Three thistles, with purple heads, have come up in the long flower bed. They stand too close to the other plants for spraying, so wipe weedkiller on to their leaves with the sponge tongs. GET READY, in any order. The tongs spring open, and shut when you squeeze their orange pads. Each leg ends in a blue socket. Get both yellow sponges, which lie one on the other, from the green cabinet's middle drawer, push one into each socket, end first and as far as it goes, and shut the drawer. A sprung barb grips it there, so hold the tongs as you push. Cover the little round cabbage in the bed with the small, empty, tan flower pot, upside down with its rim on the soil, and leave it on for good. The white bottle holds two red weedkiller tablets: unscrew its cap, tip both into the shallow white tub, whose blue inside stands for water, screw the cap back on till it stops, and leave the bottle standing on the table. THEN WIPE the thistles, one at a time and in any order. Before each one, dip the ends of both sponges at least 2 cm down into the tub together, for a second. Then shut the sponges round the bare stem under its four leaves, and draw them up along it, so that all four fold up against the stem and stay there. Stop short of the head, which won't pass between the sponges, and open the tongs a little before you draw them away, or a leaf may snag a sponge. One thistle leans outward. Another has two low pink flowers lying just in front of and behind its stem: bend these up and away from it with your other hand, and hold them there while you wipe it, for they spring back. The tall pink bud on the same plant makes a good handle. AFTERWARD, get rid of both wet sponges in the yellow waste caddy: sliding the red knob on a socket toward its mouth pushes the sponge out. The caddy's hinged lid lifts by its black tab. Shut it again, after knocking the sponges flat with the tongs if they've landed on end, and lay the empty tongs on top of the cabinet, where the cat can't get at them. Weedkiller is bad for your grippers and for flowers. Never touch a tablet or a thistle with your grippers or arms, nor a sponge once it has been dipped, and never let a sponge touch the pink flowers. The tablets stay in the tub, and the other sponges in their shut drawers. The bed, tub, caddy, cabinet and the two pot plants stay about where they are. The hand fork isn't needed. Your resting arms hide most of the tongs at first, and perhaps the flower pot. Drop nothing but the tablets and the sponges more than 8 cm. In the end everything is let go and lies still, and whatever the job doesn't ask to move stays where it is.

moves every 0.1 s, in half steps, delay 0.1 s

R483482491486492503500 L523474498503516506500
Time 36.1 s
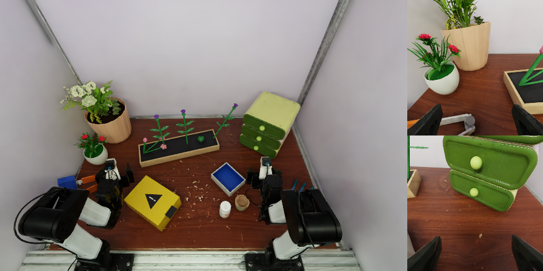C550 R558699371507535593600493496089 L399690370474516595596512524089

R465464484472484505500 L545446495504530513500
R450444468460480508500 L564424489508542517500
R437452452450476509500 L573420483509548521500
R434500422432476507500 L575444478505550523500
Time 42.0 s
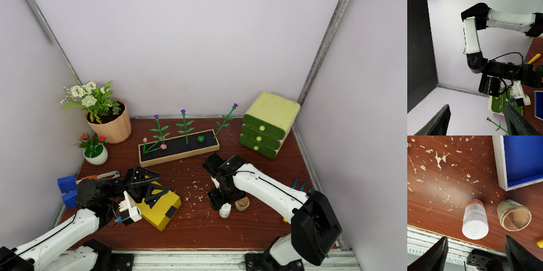C550 R515693328500600501591500542068 L465637321598481499519598489068

R501530499499500499495
R503528497
R503528497
R504524496
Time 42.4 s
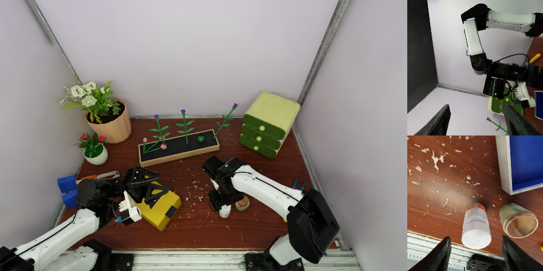C550 R514697329500600501591500542064 L465637321598481499519598489068

R504522496
R504520496
R506518494
R507514493
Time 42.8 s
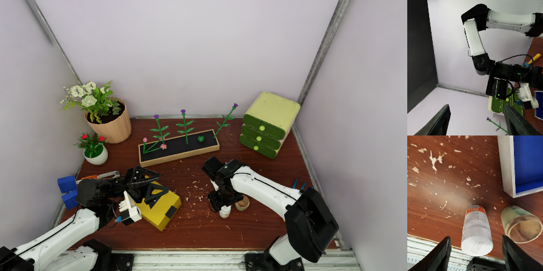C550 R514699329499600501591500542064 L465637321598481499519598489068

R507512493
R507510493
R507510493
R509510492
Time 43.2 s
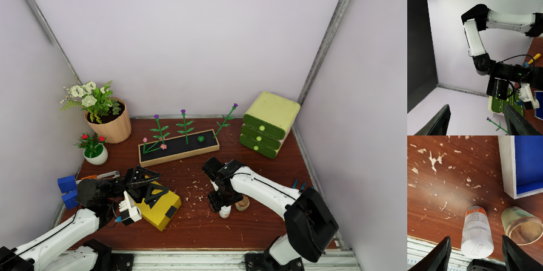C550 R514699329499600502591500542064 L465637321598481499519598489068

R507508493499500499492
R504504496499500499492
R501500499500500500484
R500498500501500501484
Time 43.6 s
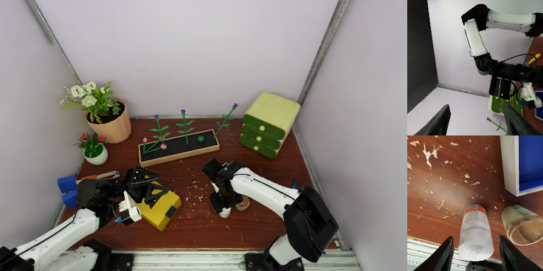C550 R515700328500600500591500542054 L465637321598481499519598489068

R500498500501500501484
R500498500500500500484
R500498500500500500484
R500498500500500500484
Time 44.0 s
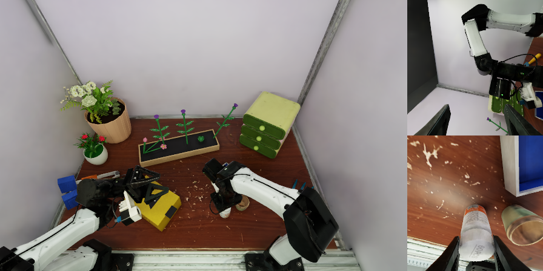C550 R515700328500600500591500542040 L465637321598481499519598489068

R500498500500500500492
R500498500500500500492
R500498500500500500492
hold
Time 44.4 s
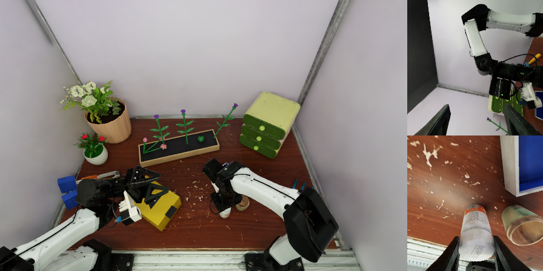C550 R515700328500600500591500542040 L465637321598481499519598489068

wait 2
R497464500501500504490
R494428500501500510490
R486408500505502526490
R476402498508504540490
R473414489506504547490
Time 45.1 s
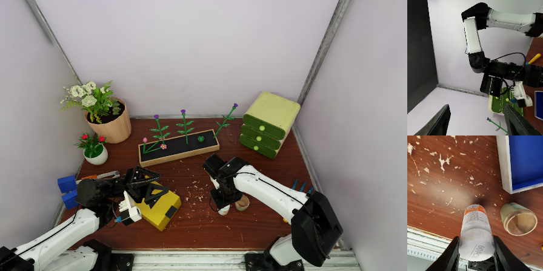C550 R513690328491600504591507541040 L465637321598481499519598489068

R469422488504502551490
R461422491506498555490
R458420491509494558490
R454418492510492560490
